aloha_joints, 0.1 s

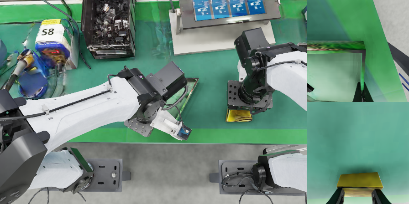R joints 12 83 39 -50 -1 16, 184 -188 21, -8 1 -100, -8 -100 0, 42. L joints -50 87 43 -46 -1 68, 146 59 23, 2 0 -100, -88 48 -1, 3. Camera -4 2 712, 28 6 -96, 1 -100 -6
[-0.873, 1.511, 0.746, -0.796, -0.009, 1.189, 0.03, 0.205, 1.448, 0.681, -0.875, -0.020, 0.283, 0.45]

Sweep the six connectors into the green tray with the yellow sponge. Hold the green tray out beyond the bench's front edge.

[-0.876, 1.514, 0.750, -0.806, -0.008, 1.188, 0.31, 0.205, 1.448, 0.681, -0.875, -0.020, 0.283, 0.85]
